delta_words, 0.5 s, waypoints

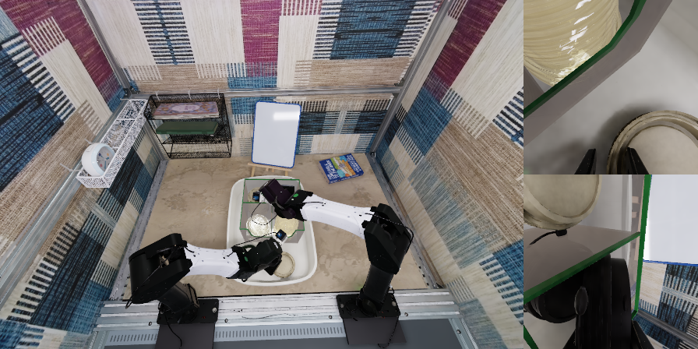R 75 730 514, 8 63 77, 7 -78 62, 27. L 34 853 315, 43 78 45, 73 -1 -69, 25. Camera 891, -2 77 64, 100 2 0

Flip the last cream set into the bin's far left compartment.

R right 0 tipaway 0 open 12 L left 4 down 5 near 3 tipnear 1 tipleft 2 close 25
